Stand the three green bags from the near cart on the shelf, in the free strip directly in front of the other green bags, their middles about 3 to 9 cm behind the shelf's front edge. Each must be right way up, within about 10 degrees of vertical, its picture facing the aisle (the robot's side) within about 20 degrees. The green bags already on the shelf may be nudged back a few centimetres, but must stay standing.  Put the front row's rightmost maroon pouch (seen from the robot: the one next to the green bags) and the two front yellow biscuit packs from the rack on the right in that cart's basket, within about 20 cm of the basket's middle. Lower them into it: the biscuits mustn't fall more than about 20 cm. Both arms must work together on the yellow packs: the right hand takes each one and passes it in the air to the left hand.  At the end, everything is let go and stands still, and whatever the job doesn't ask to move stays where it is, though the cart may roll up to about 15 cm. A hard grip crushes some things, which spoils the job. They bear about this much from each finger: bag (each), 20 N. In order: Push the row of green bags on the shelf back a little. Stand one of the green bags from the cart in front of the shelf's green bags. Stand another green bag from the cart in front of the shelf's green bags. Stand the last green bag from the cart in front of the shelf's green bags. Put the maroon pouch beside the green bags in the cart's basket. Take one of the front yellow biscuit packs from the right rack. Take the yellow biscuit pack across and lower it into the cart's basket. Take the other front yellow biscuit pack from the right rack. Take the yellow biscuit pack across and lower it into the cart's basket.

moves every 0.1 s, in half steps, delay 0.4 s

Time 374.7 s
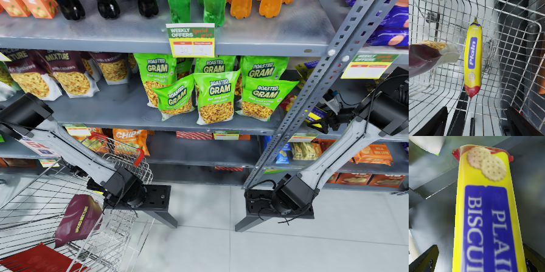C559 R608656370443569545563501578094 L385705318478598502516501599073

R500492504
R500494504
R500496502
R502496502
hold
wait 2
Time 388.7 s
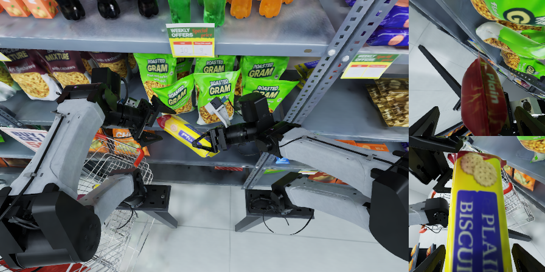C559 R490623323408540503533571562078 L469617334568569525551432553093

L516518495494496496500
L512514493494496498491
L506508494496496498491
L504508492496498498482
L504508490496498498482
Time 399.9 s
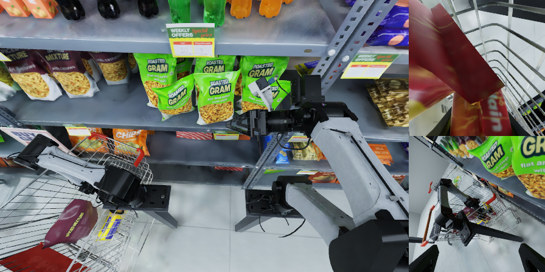C559 R515606328410539522544571555094 L392742292514592463576466445054

L520494491496500492490
L520494491496498494490
L518494491496498494490
L516496491496498494490
L504496494
L492498498
L486498499498500506490
L484498499498500506490
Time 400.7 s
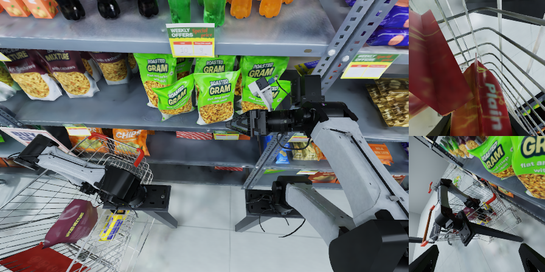C559 R515606328410539522544571555094 L394742291517591463575463444054

L484498499498500506490
L484498501498500506490
L486498501
L486500503
L486500503
L486500503498500504514
L486500501498500504514
L488498501500500504511
L490500502
L490502506
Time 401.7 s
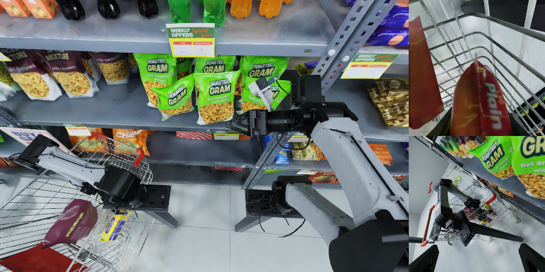C559 R515606328410539522544571555094 L396742291520591463574461445055

L490502506
L490502506
L492500504
L494500504
L496500504
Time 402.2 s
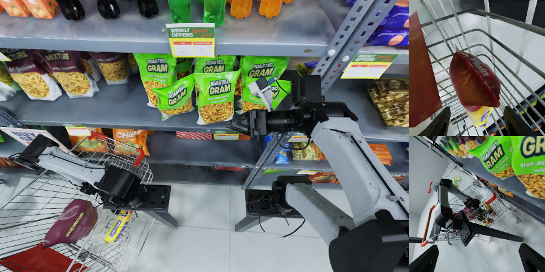C559 R515606328411539522544571555094 L396742290520590462574461446067

L496484506
L496468510
L497452516
L499444518
L507440520
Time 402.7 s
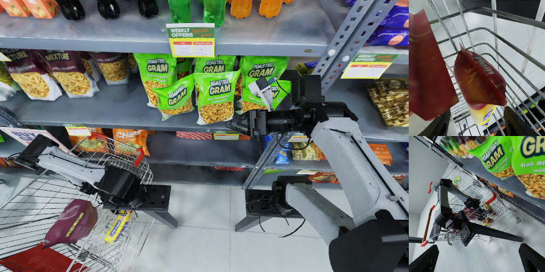C559 R515606328411539522544571555094 L395742291518591462575462445067

L517436517498500494500
L523420517498498492500
L525404519498498492500
L523392521498496492500
L523390523498496492500
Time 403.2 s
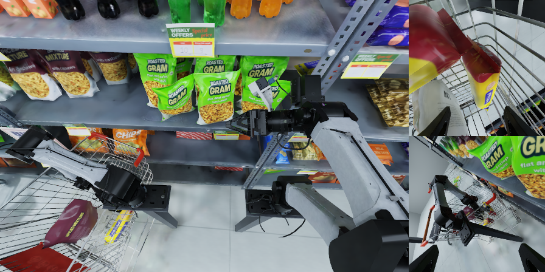C559 R515606328411539522544571555094 L391732294514592463576466444067

L523392521496496490500
L527390519495496488500
L525388515493496486500
L519384517493496486500
L513380515493496486500
